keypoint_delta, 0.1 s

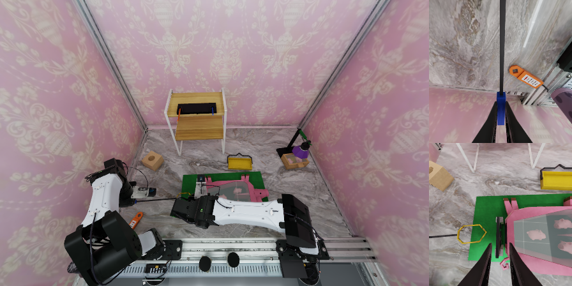R -61 670 240, -9 75 65, 100 7 6, 29. L -379 688 225, -16 99 -2, 15 0 -99, 14. Camera 797, 0 77 63, 100 0 0

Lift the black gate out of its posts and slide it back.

R498514500523506500515497499 L500500500498500513502500487
